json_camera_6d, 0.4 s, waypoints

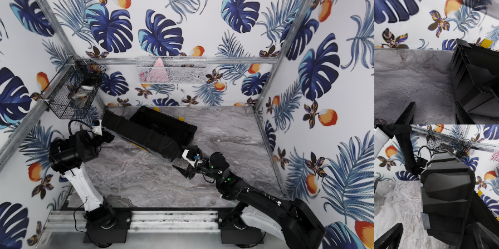R -32 145 726, -88 -30 35, 43 -81 39, 92. L -465 29 1018, 44 -57 70, 88 13 -45, 50. Camera 894, 0 -63 -78
{"right": {"position": [-0.032, 0.145, 0.726], "rotation": [-0.168, -0.500, -0.850, 0.435, -0.811, 0.391], "gripper": 0.092}, "left": {"position": [-0.465, 0.029, 1.018], "rotation": [-0.161, -0.812, -0.560, 0.884, 0.134, -0.447], "gripper": 0.050}}

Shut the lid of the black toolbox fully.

{"right": {"position": [-0.032, 0.124, 0.710], "rotation": [-0.122, -0.434, -0.892, 0.486, -0.810, 0.328], "gripper": 0.092}, "left": {"position": [-0.465, 0.029, 1.018], "rotation": [-0.161, -0.813, -0.560, 0.884, 0.133, -0.448], "gripper": 0.050}}
